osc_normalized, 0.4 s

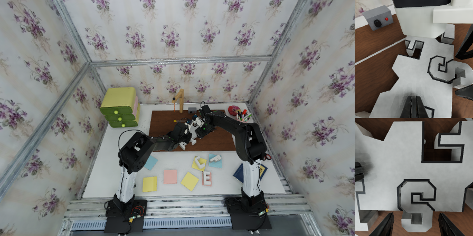R 416 -126 49, 21 16 -96, 61 -79 0, 57. L 424 -39 54, 65 -49 -57, -60 -80 0, 6. Camera -124 35 866, 64 0 -77, -2 -100 -2

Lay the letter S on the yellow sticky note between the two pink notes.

[0.001, -0.001, -0.017, 0.000, 0.000, 0.000, -0.21, 0.000, 0.000, 0.000, 0.000, 0.000, 0.000, 0.87]
